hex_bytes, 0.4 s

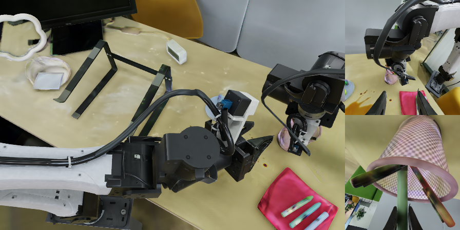R 342 570 317, 43 85 31, -83 23 52, 14. L 142 420 193, 86 22 46, 51 -32 -80, 41. Camera 695, -4 87 49, 100 4 0

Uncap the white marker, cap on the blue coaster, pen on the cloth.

5B87416CE711A67945FFF7F17F18FE7E58477F48A0
